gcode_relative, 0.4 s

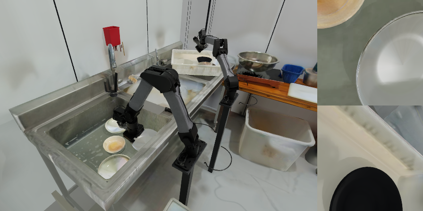R 465 -801 244, 37 -73 -58, -49 -68 54, 47. L 336 337 7, 20 -23 -95, -2 -97 23, 56. Camera -193 848 707, 48 -68 -55, -82 -58 0

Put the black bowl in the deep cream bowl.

T1 G91 G1 X-0.1 Y-0.6 Z-11.5 A0.9 B0.6 C-0.1 S47.9
T2 G91 G1 X0.0 Y0.0 Z0.0 A0.0 B0.0 C0.0 S55.8
